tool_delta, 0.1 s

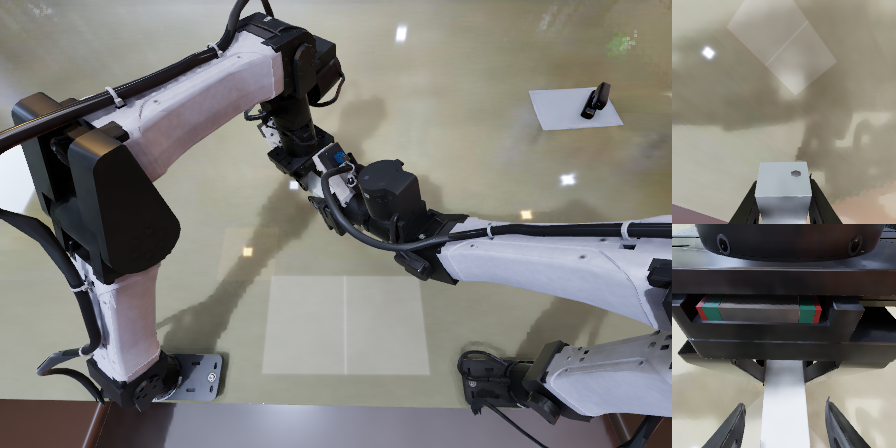R -27 450 268, -64 44 63, 70 0 71, 55. L -55 453 294, 10 99 -11, 70 1 72, 31. Camera 555, -1 91 40, 100 1 0

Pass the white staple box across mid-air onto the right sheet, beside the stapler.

R498500503500501500501 L500500500500500500490
